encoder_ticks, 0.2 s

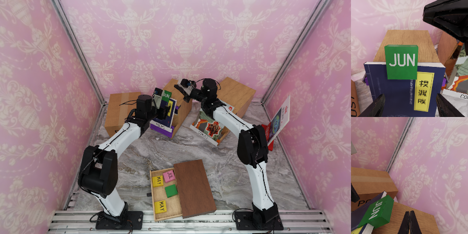R joints 25 131 115 17 -35 -29, 559 58 306, 51 86 0, 75 -45 49, 0. L joints -16 98 72 1 11 4, 491 127 235, 81 -43 -40, -46 -89 1, 70. Camera -122 61 885, 63 0 -77, 0 -100 0
2330,3542,3358,2237,1654,1722,0,1866,3158,2872,2062,2172,2092,70

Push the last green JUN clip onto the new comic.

2327,3519,3351,2249,1652,1720,0,1866,3054,2829,2040,2197,2132,66
